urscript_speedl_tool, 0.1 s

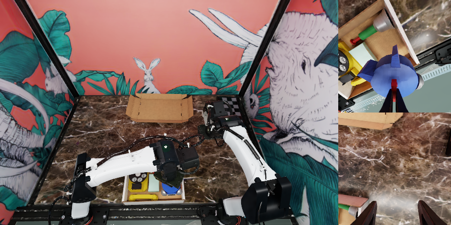R 175 690 441, -11 90 41, 99 5 15, 56. L 10 704 225, 6 100 2, 89 -5 -46, 7. Camera 870, 0 77 64, 100 0 0

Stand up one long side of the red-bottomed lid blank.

speedl(in_tool([0.022, 0.037, 0.004, -0.04, 0.10, -0.07]), a=5) # right
rq_move(108) # right
speedl(in_tool([-0.002, 0.007, 0.046, 0.03, -0.09, 0.00]), a=5) # left
rq_move(255) # left
